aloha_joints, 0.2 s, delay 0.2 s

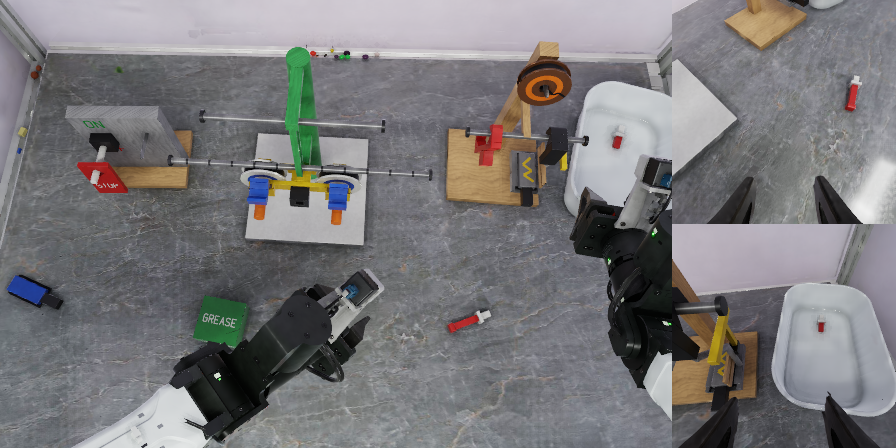R joints -7 84 41 14 1 1, 422 -359 154, 87 -13 -48, -15 -99 -1, 54. L joints -51 87 45 2 -1 0, 269 -13 112, 51 -57 -64, -76 -65 -2, 42. Camera 142 2 817, 33 1 -94, 3 -100 0
[-0.888, 1.520, 0.791, 0.041, -0.023, -0.004, 0.46, -0.121, 1.464, 0.719, 0.247, 0.024, 0.023, 0.59]

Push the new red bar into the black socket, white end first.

[-1.008, 1.913, 1.128, 0.065, 0.082, 0.081, 0.45, 0.128, 1.510, 0.713, 0.461, 0.157, 0.073, 0.59]
